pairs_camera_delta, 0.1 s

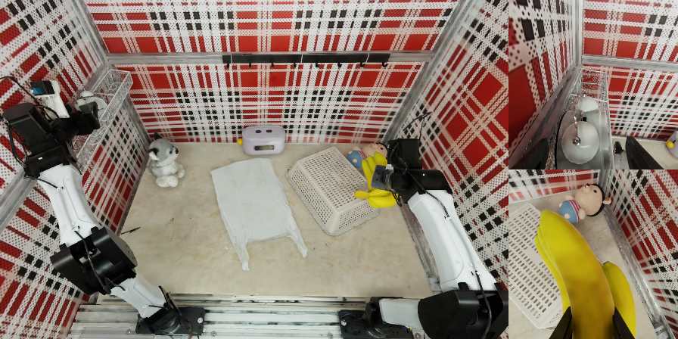R 410 30 758, 33 1 95, 92 22 -32, 32. L -488 -174 694, -7 -71 70, 99 -10 -1, 75. Camera 893, -1 -62 -78

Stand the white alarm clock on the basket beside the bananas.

R: position x=-10 y=-22 z=+16 rotation rx=+1.0 ry=-0.5 rz=-0.7 grip=-32 | L: position x=-7 y=-3 z=+20 rotation rx=-2.1 ry=+0.0 rz=-2.1 grip=+1
